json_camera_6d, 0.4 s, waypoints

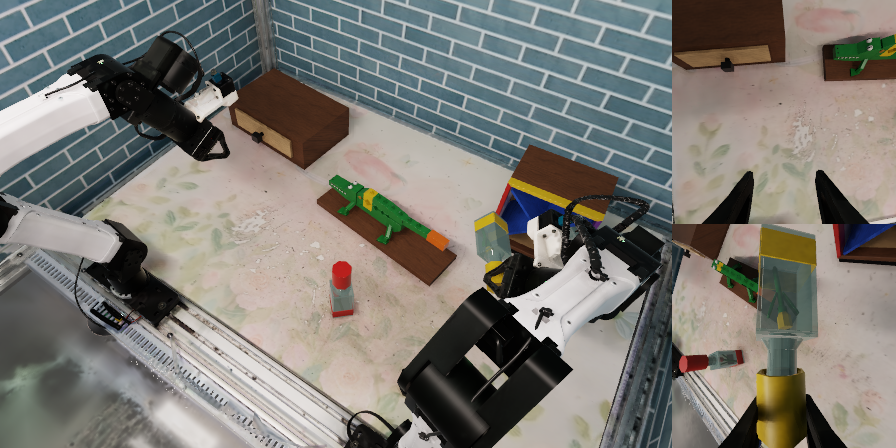R 257 91 736, -34 3 94, 87 38 31, 33. L -228 -147 884, 37 23 90, 71 55 -43, 50. Camera 817, 0 -62 -78
{"right": {"position": [0.257, 0.091, 0.736], "rotation": [0.349, -0.924, 0.152, 0.873, 0.380, 0.306], "gripper": 0.033}, "left": {"position": [-0.228, -0.147, 0.884], "rotation": [0.598, -0.801, -0.042, 0.711, 0.554, -0.434], "gripper": 0.050}}

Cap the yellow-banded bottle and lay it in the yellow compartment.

{"right": {"position": [0.308, 0.087, 0.773], "rotation": [0.626, -0.777, -0.065, 0.772, 0.607, 0.189], "gripper": 0.015}, "left": {"position": [-0.228, -0.147, 0.884], "rotation": [0.598, -0.801, -0.043, 0.711, 0.554, -0.434], "gripper": 0.050}}
